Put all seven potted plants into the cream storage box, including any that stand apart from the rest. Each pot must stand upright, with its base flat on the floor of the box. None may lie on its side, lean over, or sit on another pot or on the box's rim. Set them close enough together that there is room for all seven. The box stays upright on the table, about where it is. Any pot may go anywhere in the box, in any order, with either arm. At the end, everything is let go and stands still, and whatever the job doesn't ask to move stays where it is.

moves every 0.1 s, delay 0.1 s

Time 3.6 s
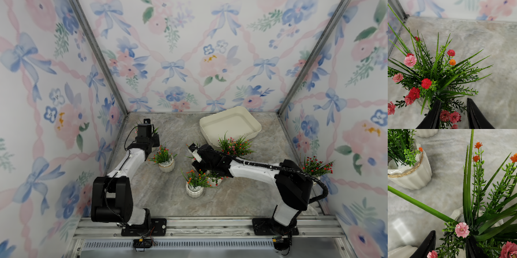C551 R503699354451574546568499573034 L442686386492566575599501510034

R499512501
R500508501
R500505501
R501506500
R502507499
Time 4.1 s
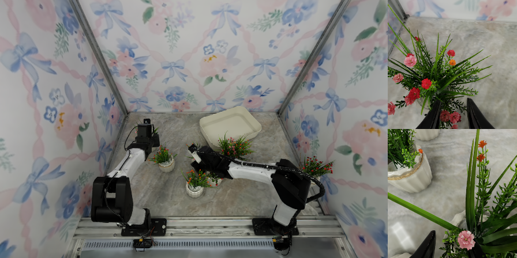C551 R502701355449572547568500573034 L442686386492566575599501510034

R502507499
R502504499500500499476
R501501500500500500476
R500499500500500500478
R502500499499500499489
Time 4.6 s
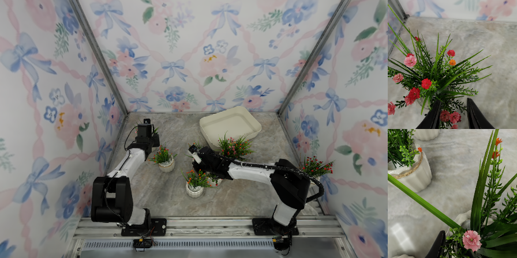C551 R502702355448571548568500573012 L442686386492566575599501510034

R499483503502500501489
R495466506504500504489
R494441507505500505490
R493416508506500506490
R494390508507501507490
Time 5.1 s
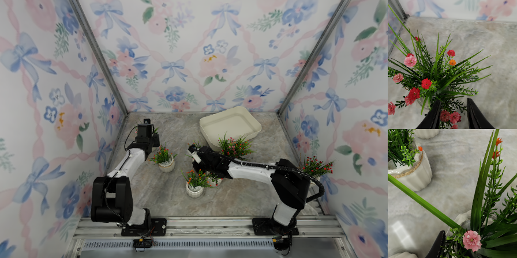C551 R501700355450573546568500574012 L442686386492566575599501510034

R497374506508501508490
R514382513507507506490
R532400519504513503490
R556439534502518499490
R575467550500521497490
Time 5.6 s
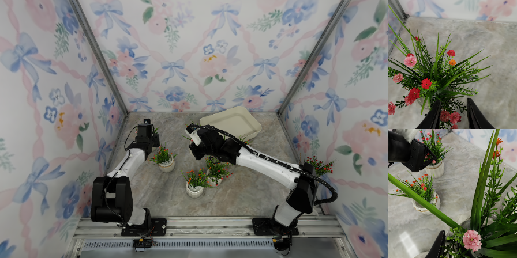C551 R499663360445566552570503571011 L442686386492566575599501510034

R585483559501522496490
R582482560502521498490
R572477557504518500490
R565475557505516501490
R562477560506515501490
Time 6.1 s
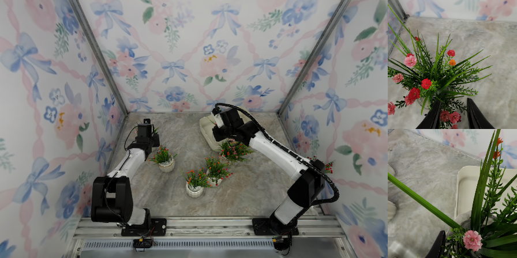C551 R531664383468572561589501546011 L442686386492566575599501510034

R563482560505515500490
R563485559504515499490
R564484559503515499490
R563483558504515499490
R563483556504515499490
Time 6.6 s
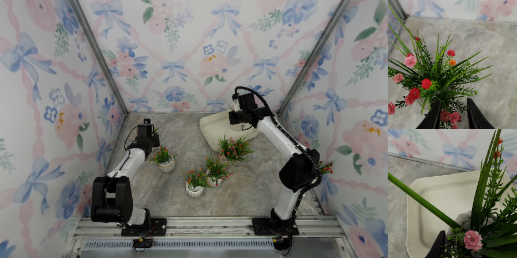C551 R557665409484573566597501523011 L442686386492566575599501510034

R554485545503512499490
R545486536502510499490
R527485518502506499490
R514482507503503499490
R506480499503501499490
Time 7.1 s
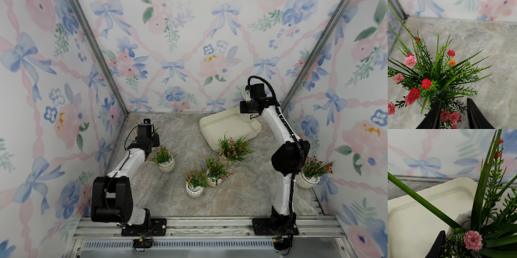C551 R575667425494575566600501508011 L442686386492566575599501510034

R503477500505500499490
R503476502506500499490
R503477503506500499490
R502478502506500500490
R502483502505500500490
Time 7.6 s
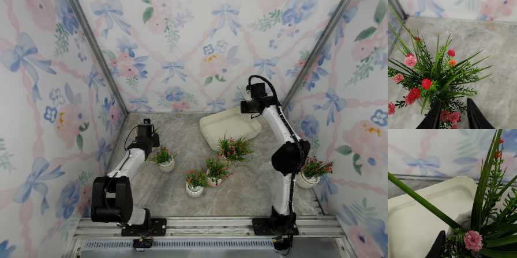C551 R575666425494574567600501507011 L442686386492566575599501510034

R503489500
R502490500
R502490500
R501490500
R501490500
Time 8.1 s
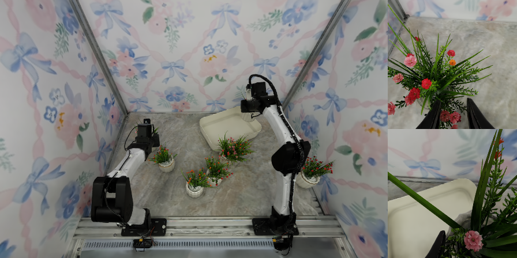C551 R575665425494574567600501508011 L442686386492566575599501510034

R500491499
R500493499
R501496500
R501502500
R500507500
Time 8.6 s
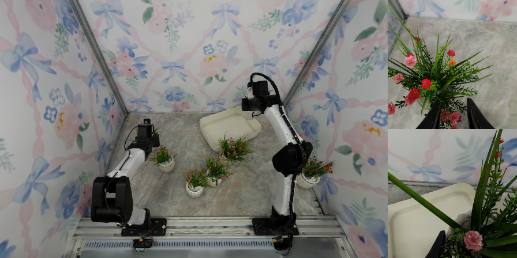C551 R575660425494571570600501508011 L442686386492566575599501510034

R500507500
R500507500
R500506500
R500506500
R501504501
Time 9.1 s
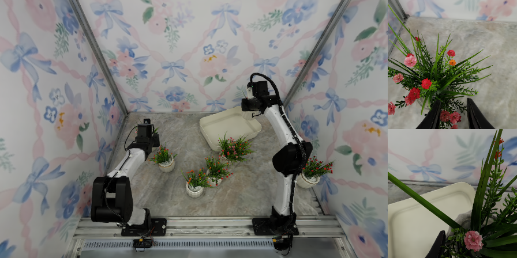C551 R575661425494572570600501508011 L442686386492566575599501510034

R501503501
R500503501
R500503501
R501513501
R502523502
R503539502
R505541503
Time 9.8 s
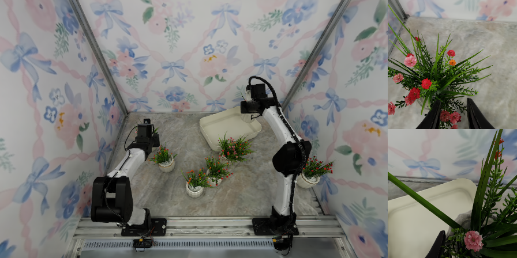C551 R575672425495575565600500508011 L442686386492566575599501510034

R504537508505500500490
R504530514508500501490
R502521530510500502490
R501520542509500502490
R501523549507500501490 L498510511
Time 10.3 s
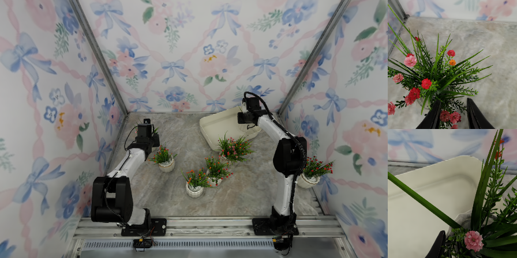C551 R576689428495575567600500507011 L442686386492566575599501510034

R500531548504499501490 L496519521
R501531538 L495532526
R501526531 L494542524
R500521520 L496537515
R500519512 L497531507
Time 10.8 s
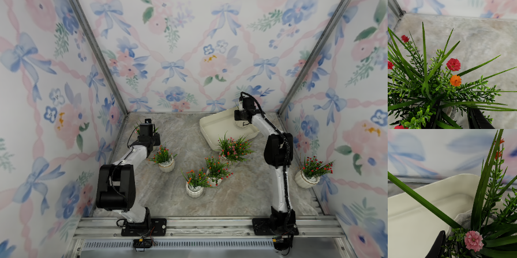C551 R577699442496572569600499507011 L440694393491566574599500511034

R499522502497499501490 L498523501
R499526499495499501490 L499517499
R500530496493499501490 L499514498
R499534494492499502490 L499515497
R499533494492499502490 L499517495497501500500
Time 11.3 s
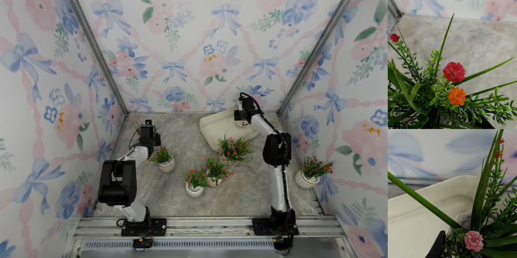C551 R577701443496572569600499507011 L440696395491563577599500511034

R500532495492499501490 L498518495496501500500
R500531495493499501514 L499516495496501500475
R500530496493499501512 L499509497497501501475
R500517495493499502510 L500502498499500500477
R500505495492499501500 L500501498499500500489
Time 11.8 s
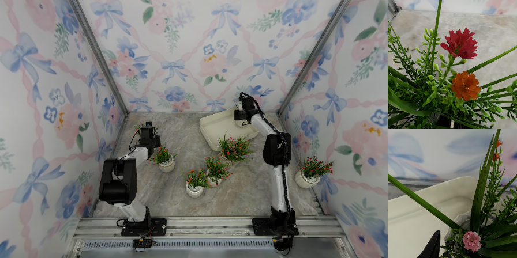C551 R577700444496571570600499507023 L440700394492565575599500511010

R497482487492497501500 L500483503503500501490
R494467479491495501500 L499465508506500501490
R487467455490492501500 L503439509508500501490
R478459437491489501500 L508414511510501501490
R471463420493488502500 L528396512513508501490
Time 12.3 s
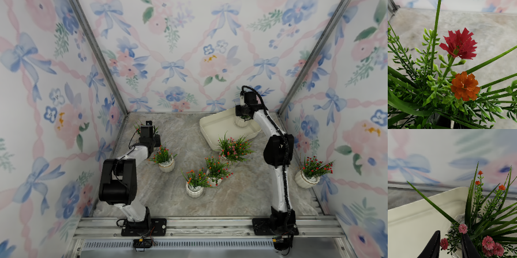C551 R576688440495572569600498509023 L440697395492567574600500510010

R460469417497487502500 L546390511514514500490
R455491415497486502506 L564400506511519500490
R456506418497486502506 L569412501507521500490
R460512421497487502505 L573428498504521500490
R462510422498488503500 L577440498503521500490
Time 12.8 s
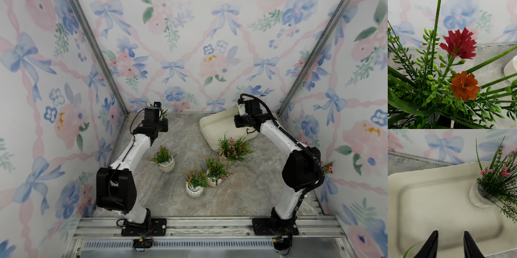C551 R562677403484573566596498526029 L463661400511557581599499487010

R462505423499489503500 L583464500502521501490
R463505422500490503500 L587483501500521501490
R466514424499491502500 L588493501500521501490
R470525425498493501500 L588490503502521500490
R480536443497495500500 L588484505505521499490
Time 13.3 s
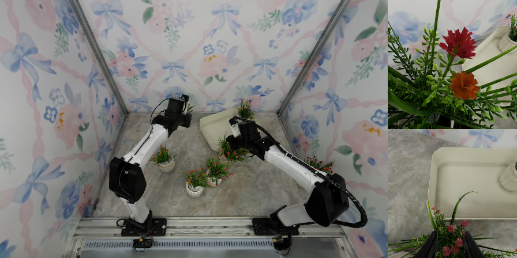C551 R546677371470570565590499544030 L499660401532562572591500459010

R487541458496497500500 L589478506507521498491
R496531480496500500500 L589477505507521497491
R500520491497502500500 L588479504507521497490
R499509496498502501500 L574483502505518498491
R500509495497501500500 L561485500504515498491
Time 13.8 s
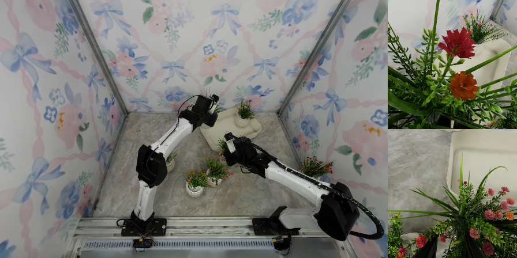C551 R543685362467570564588499547030 L531661404550561562578500438010

R501512493496501499500 L534484497503509499491
R502513492495501499500 L515481496504505498491
R502512493495500499500 L503477495504502498491
R502509495496500499500 L502474498505501497491
R501507496497500499500 L502473498506501496491
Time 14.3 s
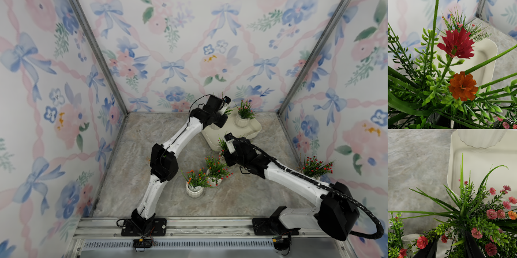C551 R543685361467570564589500546030 L542665404554563556572500430010

R501506496497500499500 L503471499506501496491
R501505497 L503472499506501496491
R500504498 L503472499506501496491
R499502499 L503479499505501497491
L502484498503501497491
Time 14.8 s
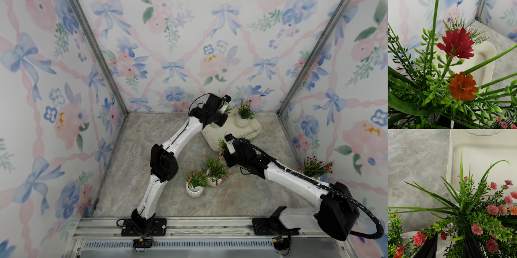C551 R544687361468572562589500545030 L542662405555561557571501430010

L502485498503501497491
L501485499503500498491
L500487500503500498491
L500492500
hold
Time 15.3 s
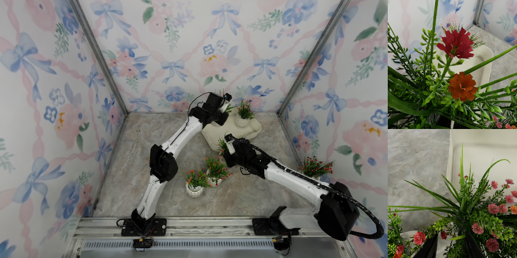C551 R544687360469572562589500545030 L543658404557558558571501429010

L499504501
L499508501
L499508501
L499508501
L499508500
L499508500
L499507501
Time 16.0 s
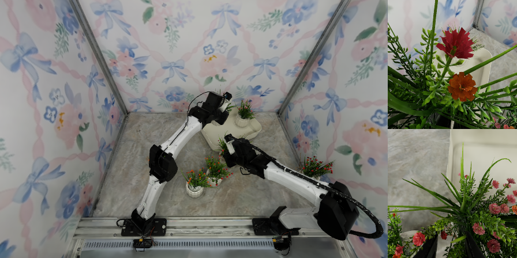C551 R544687360469572562589500545030 L543657404557557559571501429010

L499502501
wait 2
L500511502498500501491
L499522502497500502491
L499541503495500504491
L499558503492500506491
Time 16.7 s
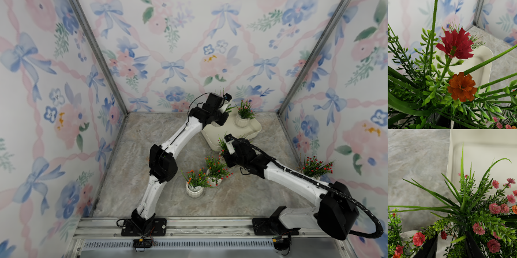C551 R544687360469572562589500545030 L543661404557559558571501429010

L498563505493499505491
L499563508496499503491
L494562521
L489556533
R497509509 L486546544
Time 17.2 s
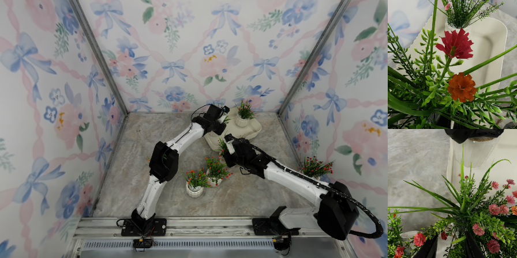C551 R544687360469572562589500545030 L542682404553567552570500429010

R493518518 L484546546
R492530522 L488542538
R493533522 L494535529
R498526516503500502500 L499530518499503499491
R502522509503500501500 L503529510499503499491
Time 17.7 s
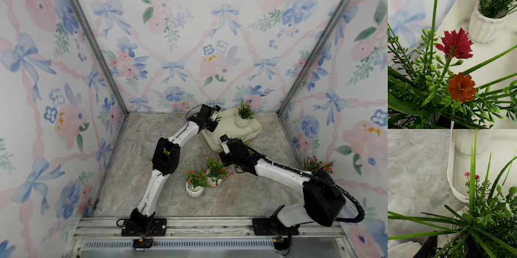C551 R540697365469574560589500545030 L534695420551566555573501432010

R503513504503499501500 L503533501496503500491
R503507503 L501538497493502502491
R504504502 L498542494491502503491
R505505501 L497547492490501504491
R506507500 L497542493491501504491
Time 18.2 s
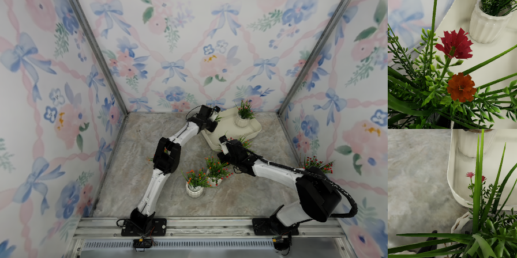C551 R539700367467571562589501546030 L535698421552566554572500430010

R507508499 L497536493492501503491
R506506499500500499480 L497532495493501503514
R503503499500500499480 L497531495493501503513
R501499500500500500480 L498519495493501503511
R500498499500500500490 L497507494492500503500
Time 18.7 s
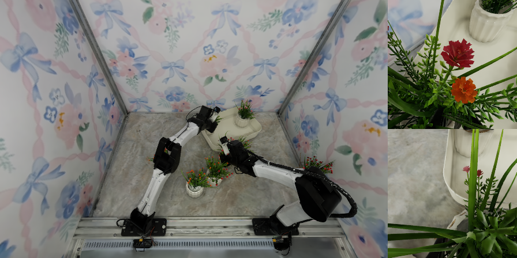C551 R541701367468572562589500546010 L535698421553565555571501430021

R498481504503501501491 L489486486492497503500
R496463508506501503491 L480475476491494503500
R496434509507501503491 L463474458490490504500
R495406511509501504491 L452468447492486502500
R495380510510500505491 L442480439494484501505
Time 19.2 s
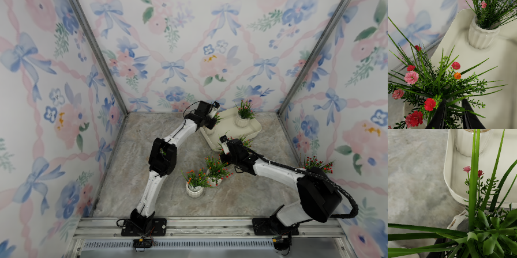C551 R540697367469573561589500546010 L530684416550565557574502433021

R499372505509500505491 L440492441497483499505
R508395524506500502491 L438509442497482499500
R518423543504500500491 L438519444497482499500
R526466566499500496491 L438519445498482499500
R525499576495498494491 L437515446499481498500
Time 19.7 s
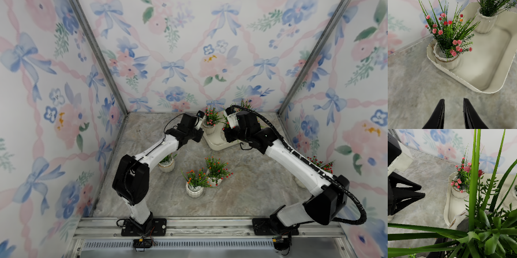C551 R543654385466563570590501543010 L505676385540562567585502447025

R520512578493496495491 L436513446499481498506
R515506576495494497491 L436515445498481498506
R511494564499494499491 L437526446497481499505
R508488550500494500491 L438537446495482500500
R502485523501495501491 L449548456493484501500
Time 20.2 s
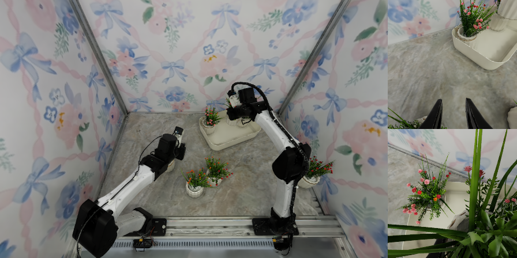C551 R551665416470573562590500543010 L483673365531554578593501463032

R497484505501495501491 L460553466492486501500
R496485493501496501491 L476546481491490502500
R496481496503497501491 L485536490491493502500
R495479499505498502491 L491523497492495502500
R495478500506498502491 L493521497492496502500
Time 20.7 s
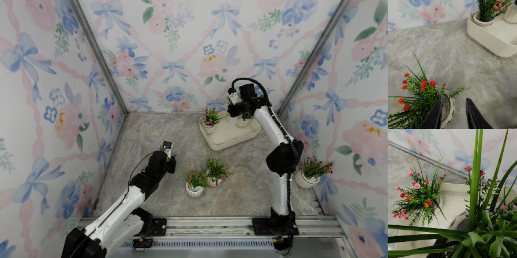C551 R552666419469576558589501546010 L473681355523553582596501472032

R496479501505499502491 L493523496491496502500
R498481501505499501491 L493523496491496502500
R498484501504500501491 L494522496492497502500
R499493500 L495519495493498502500
R499497499 L497514495495499502500
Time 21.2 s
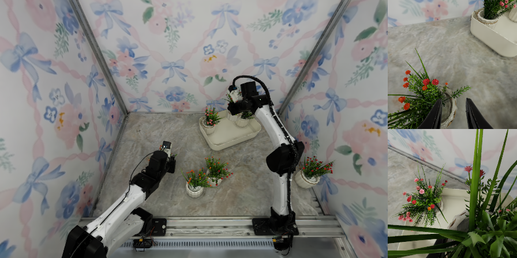C551 R552662420468573560589501547010 L472684355520555581597500475032

R499497499 L498507497497500501500
R499497499 L499503498
R499497499
R499497499
R500497499
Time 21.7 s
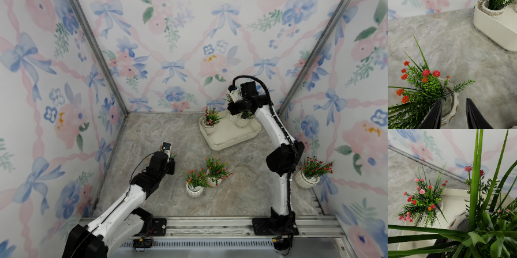C551 R552662420468573560588501547010 L471687354519559579597501476032

R500497499
R501498500
R501497500
R501498500
R501498500
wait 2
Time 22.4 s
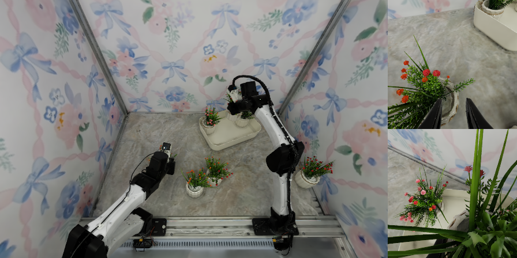C551 R551661420467573561588501547010 L471687354519559579597501476032

R500510501 L503508507
R499520502 L505518514
R498538505 L505528516
R496550508 L505530516
R496555514503500501491 L505518512505500499500
R496554518505500501491 L505508511506500498500
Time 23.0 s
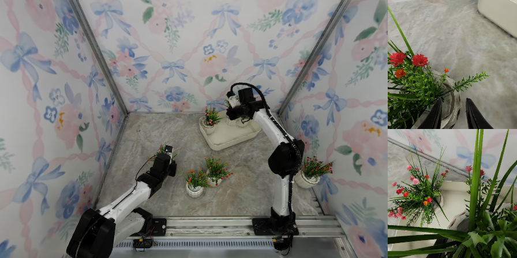C551 R551674419468576557588502547010 L471699356518563576597501477032

R497542533507500501491 L504502508505500498500
R498535546507500502491 L503501505503501499500
R499536554505500501491 L502501503
R501543552 L501502502
R505548538 L501502502
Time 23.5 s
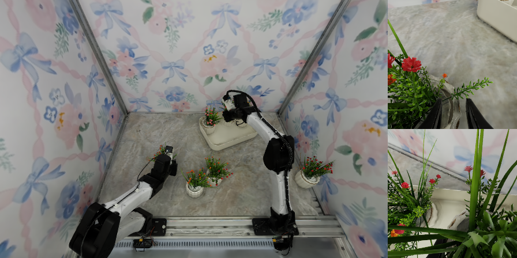C551 R549685431467571562588500547010 L472700358519559579597500477032

R507549526497500499491 L501502502
R506547512496499499491 L501501501500500501477
R503544506496499499491 L500500500500500501477
R503543501495498499491 L500500499499500501477
R503546498493498499491 L500501499499500501489
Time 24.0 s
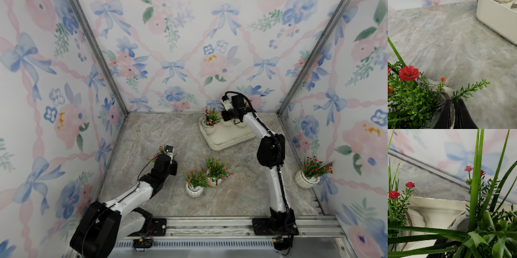C551 R549694438468571563589500546010 L472699358519558580597500477010

R504550495491499499491 L501484503502500500491
R505552494490499499491 L502467507505500499491
R505548495491499499491 L507442510507500498491
R504543497492499499491 L511418514509500497491
R505539497493499499514 L528403522511506496491
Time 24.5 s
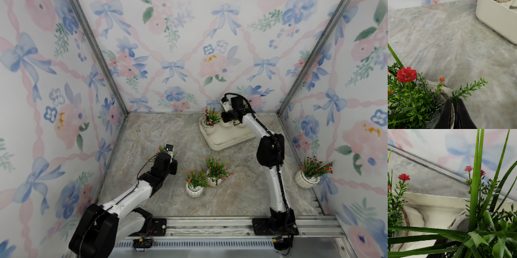C551 R549697438468573561589501546010 L472695359519559578597501476009

R505536498494499499513 L542404524509511497491
R504520498494499499511 L553416524506516499491
R505508496493499499500 L558428523503519501491
R514485486492506499500 L563440523501520502491
R523475473489512498500 L567446524501520501491
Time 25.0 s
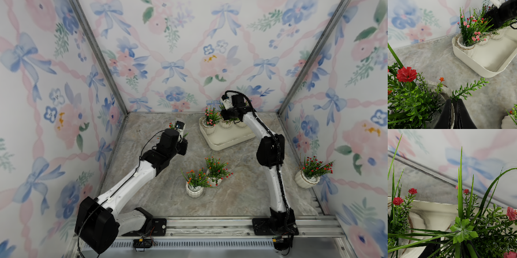C551 R549688440467568565589499546022 L493662372535554577591500459009

R542481451486519498500 L574461526501521501491
R555477438487524498500 L578473527501521501491
R567491428489527499500 L580484528501521501491
R573504431492529499500 L582487528502521500491
R576522432492530499505 L581486528502521499491
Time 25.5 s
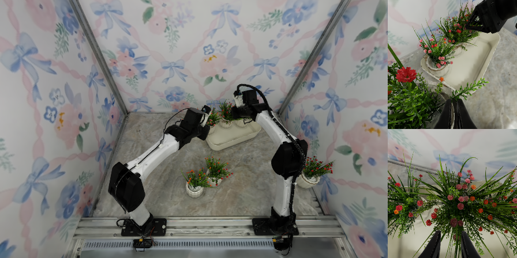C551 R563672420480572566596502527022 L520659384549559564580500439009

R574530436492530499505 L580483528503521498491
R572529436493530499500 L568483522503518498491
R571525434494530500500 L556486515502516499491
R571522432494529500500 L532486502501511499491
R571521431494529500500 L516484495502507499491
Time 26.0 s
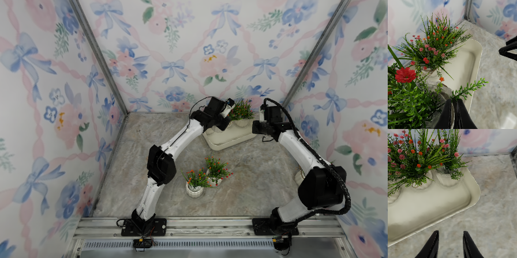C551 R591672392503574568600503492026 L547662398561561551565499424009

R570524429493529499500 L504483490502504499491
R568529426490528500500 L505478493504503498491
R567532423488527500506 L506474496505502496491
R566534421487527501506 L507473497506502496491
R562543421486526502500 L507474498506502495491
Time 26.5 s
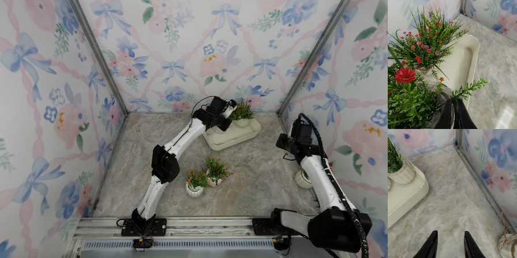C551 R619669366528570566590505457031 L548663397561564547563498422009

R558550422486525503500 L505480498505502496491
R543560437486520505500 L502486499503501497491
R528565453487514506500 L500487501503500498491
R511553475489506506500 L500488501503500498491
R502538489491501505500 L500488501503499498491
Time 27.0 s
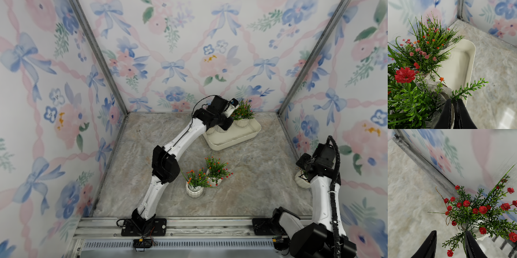C551 R641681340547574548570501429032 L550660396563562548561499421009

R500524496494500504500 L499490501
R499523496494500504500 L499491500
R498524494493500505500 L498493500
R498526493492500505500 L498496500
R498524493492500505500
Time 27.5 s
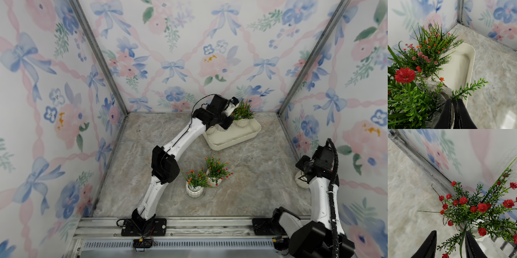C551 R641682341548573549570501429032 L550658396564559549561500421009

R498518494494500504500 L499502500
R498509496497500502500 L500504500
R498504497 L500506500
R499503498 L500506500
R499502498 L500505500
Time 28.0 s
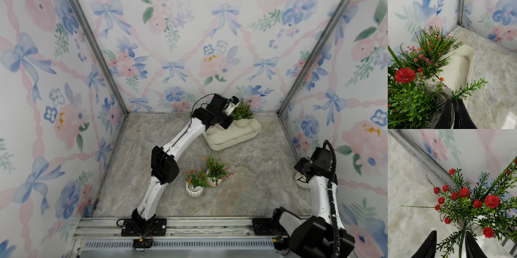C551 R641687339545577545570500429032 L550656396564558550561500421009

R499501499 L500505500
L500505500
L500505500
L500505500
L500505500
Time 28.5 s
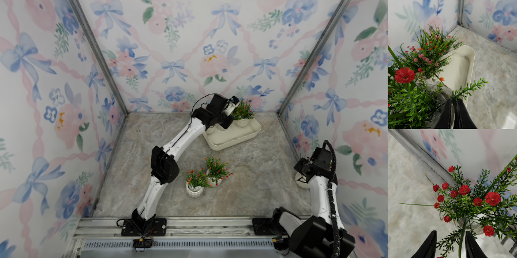C551 R641687339545578544571500429032 L550656396564558550561500421009

R510508506 L500516500
R519517512 L500527501
R524528515 L501541501
R523531518 L502542504
R516522516505498497500 L504538508505500496491
R512513514506498496500 L507532513507500494491
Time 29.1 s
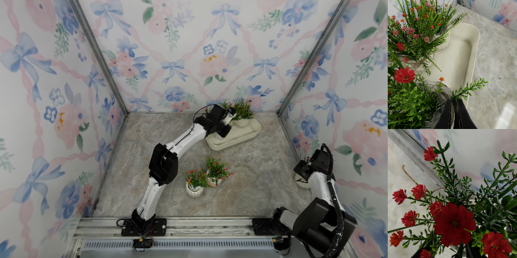C551 R646701340542582539570499428032 L549681394560567544561498421009

R509501512507498495500 L514521529508500493491
R507496511506499496500 L520515544508500493491
R505495508504499497500 L523518553507500494491
R504496507503500498500 L520529552504501497491
R504497505502500498500 L510538538
